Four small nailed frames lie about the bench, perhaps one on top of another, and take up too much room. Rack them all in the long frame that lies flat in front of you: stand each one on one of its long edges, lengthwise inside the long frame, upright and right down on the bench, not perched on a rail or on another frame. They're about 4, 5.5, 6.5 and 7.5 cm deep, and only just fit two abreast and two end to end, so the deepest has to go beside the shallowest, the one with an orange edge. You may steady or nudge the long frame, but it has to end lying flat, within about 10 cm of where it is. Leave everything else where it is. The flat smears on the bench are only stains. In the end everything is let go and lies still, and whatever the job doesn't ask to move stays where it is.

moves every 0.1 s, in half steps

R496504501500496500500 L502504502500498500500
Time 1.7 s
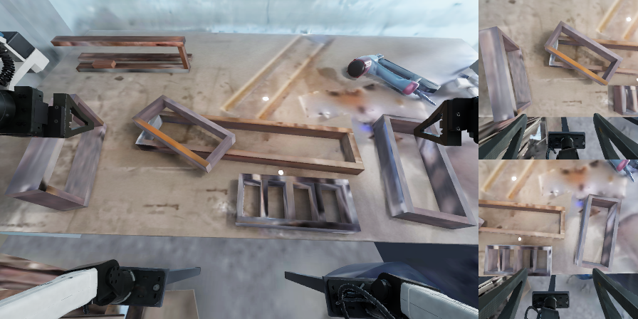C560 R594563303503588548600499496094 L416562307502587548600499498094

R492508500500492500500 L503506505500496500500
R479522502502480500500 L505514513502490500500
R466532505502470500500 L508518522504484501500
R449540508507454504500 L514526531507476504500
R434536511513444505500 L513526537511468504500
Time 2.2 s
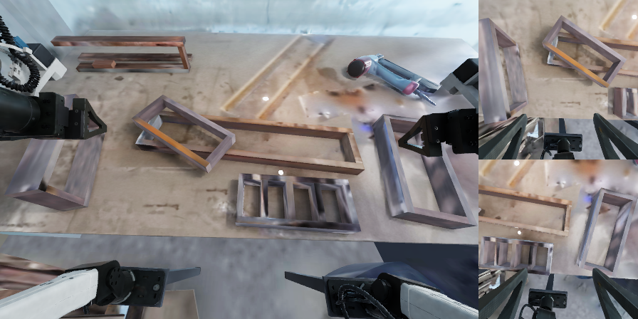C560 R591572303497590543600500507094 L419568309500589546600499502094

R426538512517436505500 L513530547515458505500
R422536515517432505500 L510528553517452505500
R421538517519430506500 L509530559519446506500
R421538517519428508500 L508534563519444506500
R420540514519428508490 L507544567519442508489
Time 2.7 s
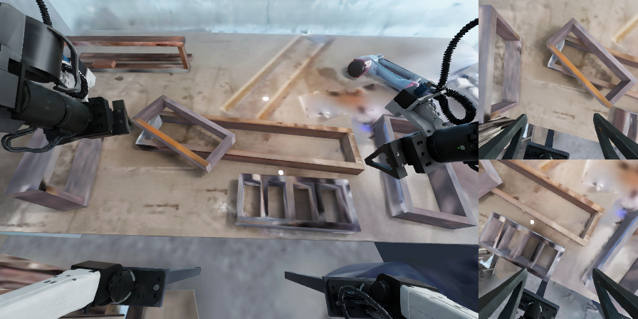C560 R579585304478589540590503543092 L425578317487587547597501525092

R420538514519428508490 L507546567519442508489
R418542514516428509483 L507544565519442508486
R420548514515428509488 L507540565519442508491
R420556514512428511488 L510542563519442508488
R420558511510428510493 L511544559519442508492
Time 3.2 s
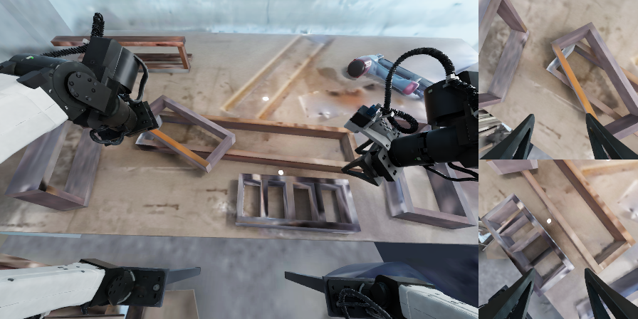C560 R567596306461587531566502575069 L429591327470585543586504551071

R419556508510428512500 L511538559521444508495
R419554506512428513500 L510530561523444509500
R420554504510430512500 L511518559525448507500
R422554501510432512500 L511514555523452509500
R431548500508438512500 L508510542521460508500
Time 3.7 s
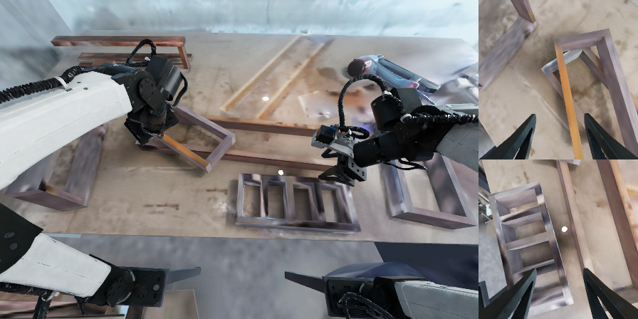C560 R555608308450585515531501595067 L434602337457582538568502573068

R438542496505446513500 L504506533516466509500
R450528494504458513500 L498502520511474508500
R458514494504468513500 L495496515508478510500
R469500494504478511500 L495490507506486509500
R475494493502484511500 L492490498502490511500
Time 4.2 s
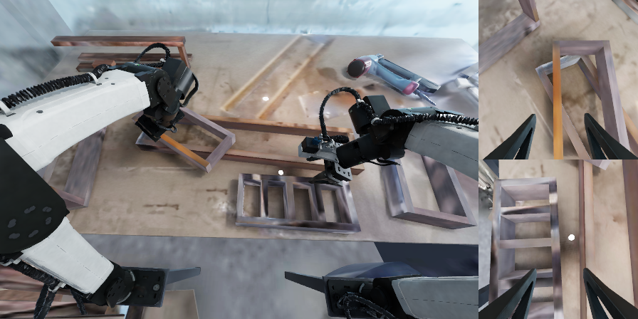C560 R550614309447585507511499599067 L435604342453580538558496581068

R479492492500490510500 L493490495500494510500
R479492492498492512500 L491490494500496512500
R479492492498492512500 L493490495498496512500
R480492490496492511500 L493490495498496512500
R482492490496494509500 L493490495498498510500
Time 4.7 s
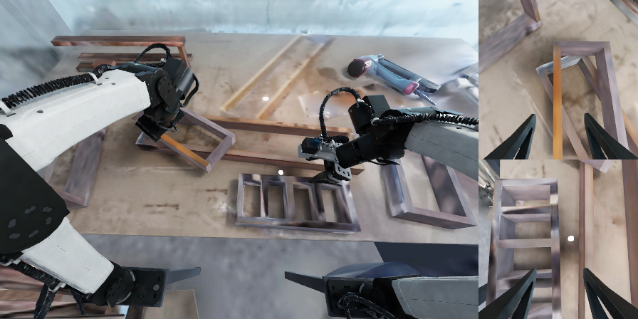C560 R549614309447584507510498600067 L435604342452579537557496582068

R482492490496494509500 L493490496498498512500
R482494490496494509500 L493490496498498512500
R482492490496494509500 L493492496498498512500
R482494490496494509500 L493492496498498512500
R482492490496494509500 L493490496498498512500
R482494490496494509500 L493490496498498512500
R482494490496494509500 L493492496498498512500
R482492490496494509500 L493492496498498510500
R482494490496494509500 L493492496498498510500
R482494490496494509500 L493492496498498510500
R482492490496494509500 L493492495498498512500
R482494490496494509500 L493492495498498512500
R482494490496494509500 L495492497498498510500
R482492490496494509500 L495492497498498508500
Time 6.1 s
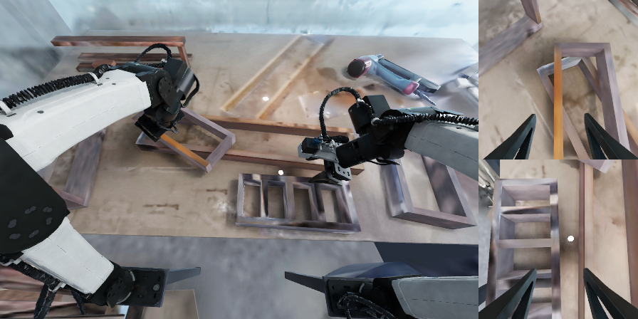C560 R549614309447584507510498600067 L435604342451579537557496582068

R482492490496494509500 L495494497498498508500
R482494490496494509500 L495494497498498508500
R482494490496494509500 L495494497498498508500
R482494490496494509500 L495494497498498508500
R480500490495494507500 L495502497497498505500
R480508488495494505500 L495510497495498503500
R478530487494494499500 L497532495490498498500
R480550488493494493500 L497552495487498493500
R483578484491496486500 L499578494482498486500
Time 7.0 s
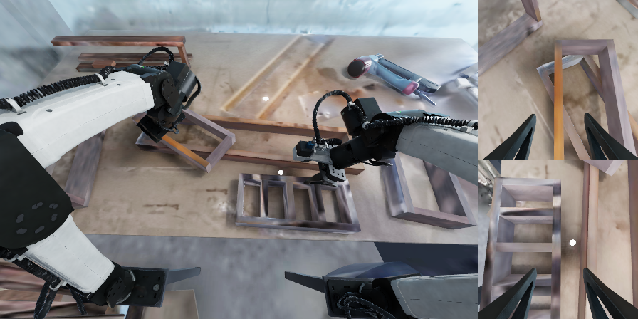C560 R546618308447585505505498600067 L435607342451580535557499582068

R487596483488498477500 L502598490480498480500
R492594488491500476500 L500602490480498478500
R495586493495502476500 L499596494480498476500
R501564496496504481500 L500574498486500479500
R503548496497504485500 L502556498489500484500
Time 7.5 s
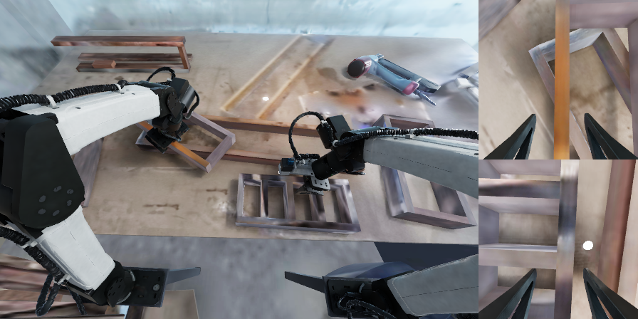C560 R544633307458591500502501600067 L435621341459587526555501583068

R503528496498504489500 L503538496492502488500
R503520495495504493500 L501528496493502493500
R504514489493504495500 L497522493493502495500
R505514487493504496500 L495522493493502496500
R503512486493504496460 L493522493493502496460
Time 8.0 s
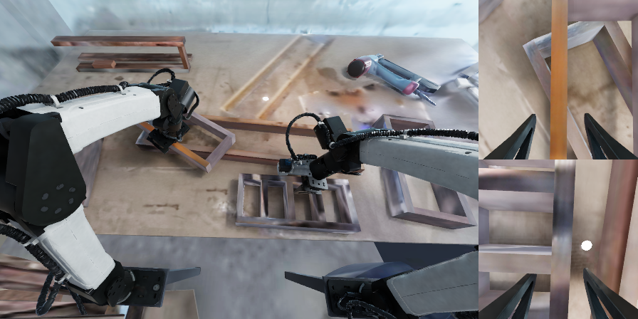C560 R544634308459591502503499600058 L436623341461589526555500583059

R503512486493504496460 L493520493493502496460
R503512486493504496460 L493520493493502496460
R503512484493504496471 L494520491492502498471
R503512486493502496480 L495520495495502497481
R502512488495500497481 L495520495495502497482
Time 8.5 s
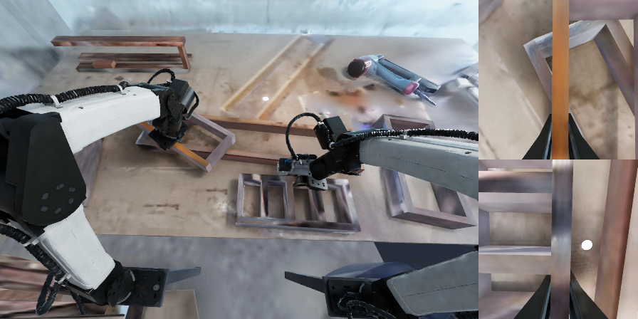C560 R544634308459591502505500600019 L436623341461589525555501583019

R502512488495500495481 L495520495495502497482
R502512488495500495490 L495520495495502497482
R504502489495500495490 L495510495495502497490
R504494489495500495490 L495502495495502497490
R508468489497500493490 L495476495495502495490
R509442494497500493490 L496450497497502495490
R513408496500502492490 L498416500497502493490
R513374496500502492490 L496386501499502494490
R510360492501504496490 L495372507505500493490
R501354484 L495368517512500492490
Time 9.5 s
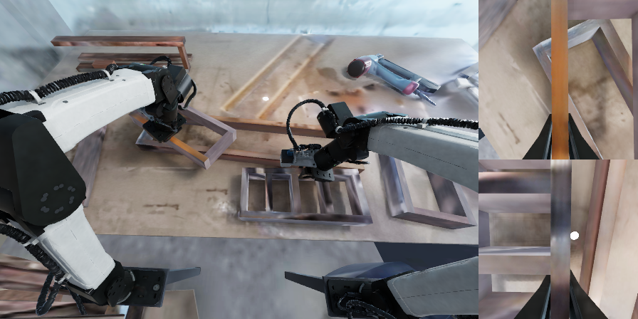C560 R547624311468595505505497600019 L437612339464591520558505582019

R497378475497504505490 L491390513513498495490
R496402469493502507490 L489410506511498496490
R496428467491502506490 L489436504511498496490
R494438468492502509490 L489446506511498496490
R493442474496502509490 L491450513513498496490
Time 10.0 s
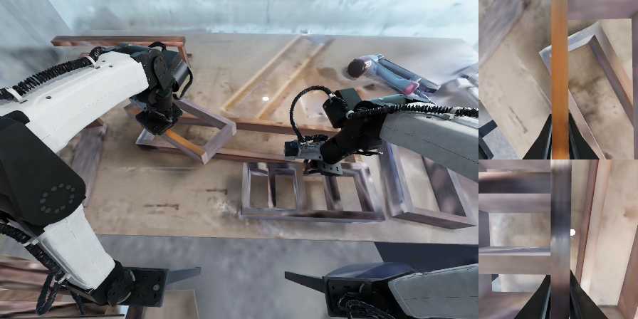C560 R548617310470595503505499600019 L437606338464592517558507581019

R490444480498502510490 L492450519517498495490
R489442482500502510490 L492450521519498496490
R489442482500502512490 L491452523519498496490
R487442481500502512490 L493452523519498496490
R487442481500502512490 L493452523519498496490
R489440484500502512490 L493450523517500495490
R491440484502502513490 L493448523517504497490
R498434487504502511490 L497444526512512500490
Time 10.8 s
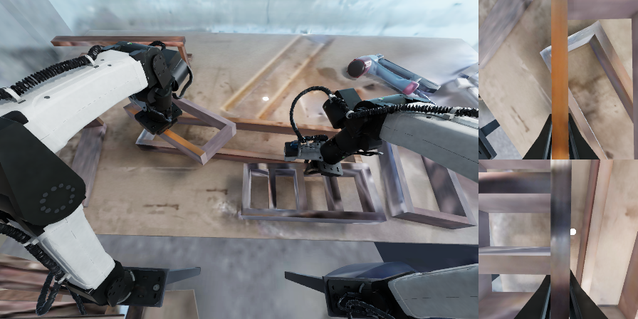C560 R548617310470595503505499600019 L437605338464592517559508580019

R502430490508502512490 L498442528509518504490
R509424494512502511490 L500440531505528507490
R517418497516502511490 L504442529500536512490
R522414500520502510490 L505444525495542515490
R522414502522500511490 L501442525494546519490
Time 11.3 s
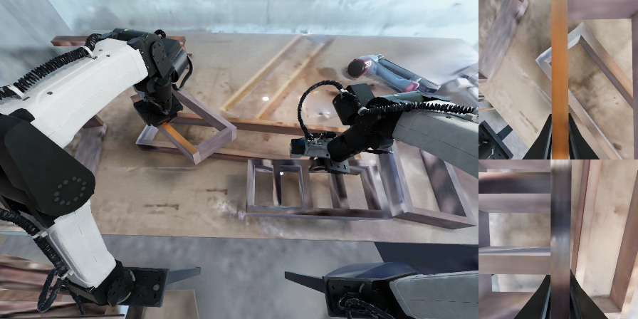C560 R552613312470595509506492600019 L438600341464592518572515568019

R521412506527500509490 L504440523495548524490
R520410510531500510490 L506436522497550526490
R518408514535500509490 L508436522499550526490
R515408519537500509490 L506436522498550528490
R508410522539498510490 L504436521500550529490
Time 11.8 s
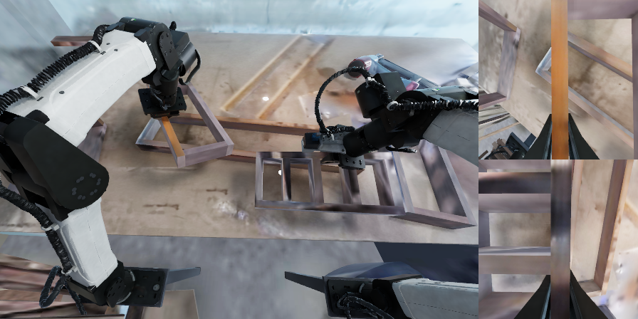C560 R557605314471593521505480598019 L441596344459589521586529542019

R503410527539498508490 L502436523500550529490
R500410531541500508490 L502436523502550531490
R498408532543500509490 L503434525504550531490
R495404536547500509490 L505434527508550530490
R494400538549500508490 L506430530511550529490
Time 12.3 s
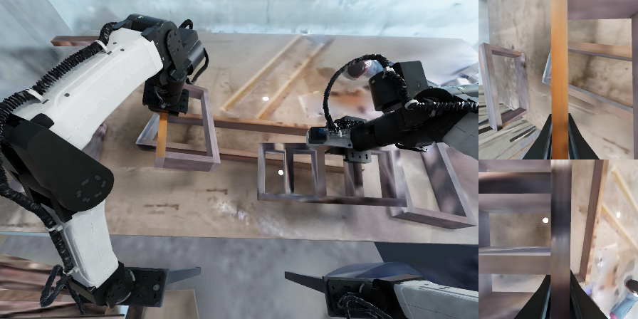C560 R558598318471590534504466594019 L443592345454584527589545510019

R496400540551500508490 L506428532516550530490
R494400540551500508490 L506422530519550528490
R494398542553500509490 L505414525523550527490
R493394545556500507490 L505394525530550524490
R493388547558500507490 L505380527536550524490
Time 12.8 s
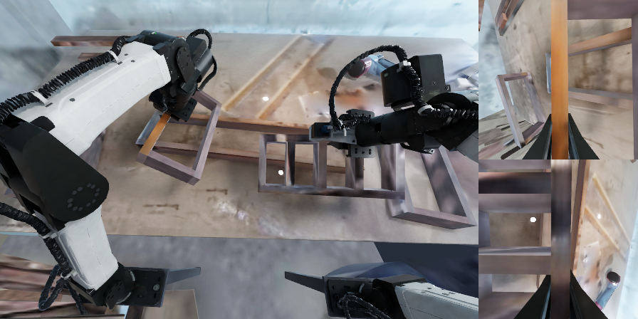C560 R558593322472584546503452588019 L445594348451579538579558479019

R494382552560500508490 L506374532540550522490
R493378554562500508490 L507378534540550522490
R493374554564500507490 L509384536540548522490
R493370554566498507490 L511384537543548521490
R493366554568498507490 L513382537545548519490
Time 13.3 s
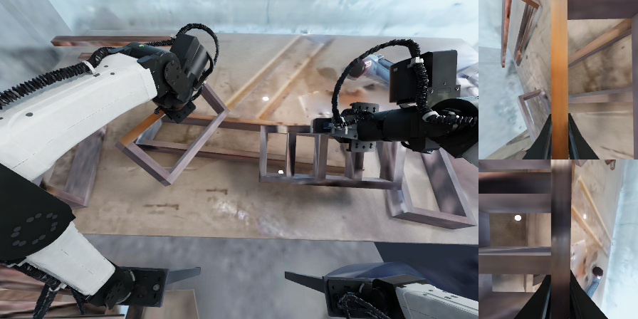C560 R559589326473577558502441580019 L447590350457571555560568458019

R491364555572498508490 L515378538550548516490
R493360558574500507490 L519372538553550513490
R493358558574500507490 L522370541555550509490
R492352560576498507490 L526370542556552507490
R490348559580498508490 L526370544558552506490
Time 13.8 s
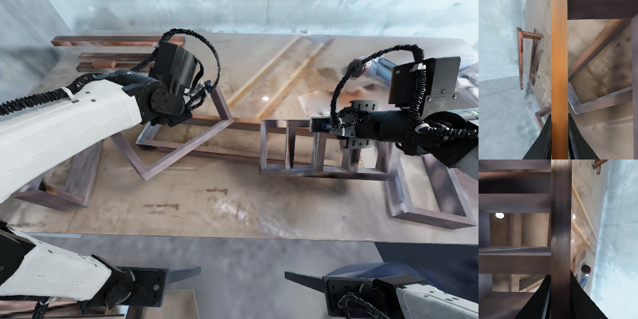C560 R559588331473569567500430571019 L450589351469563572535578447019

R490344559582498508490 L528368544561552502490
R493342558584498507490 L524362546563552500490
R492338560586498507490 L521352547568550497490
R492334560588500507490 L524344546571552494490
R494330560590500508490 L528338544573554492490
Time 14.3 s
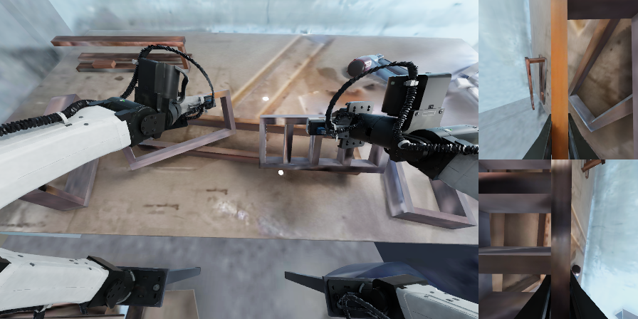C560 R559589336473559577498420560019 L452591354489556582513583445019

R494328560592500508490 L531334541575556491490
R494326560592500508490 L533332539578556489490
R494328560592500508490 L536328536582556488490
R496330560592500508490 L536322534584558486490
R496334558590500508490 L536318532587558485490
